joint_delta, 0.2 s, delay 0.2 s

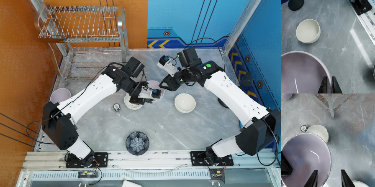R joints 28 85 81 -51 -22 -13, 303 -71 225, 30 56 -77, 77 -62 -16, 35. L joints -41 92 84 -57 31 66, 224 -6 199, -7 -63 -78, -92 35 -19, 8. Camera -134 35 862, 51 0 -86, -1 -100 -1

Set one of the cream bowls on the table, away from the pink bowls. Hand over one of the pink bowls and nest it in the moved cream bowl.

R505498475533515511501 L488535499486532525492
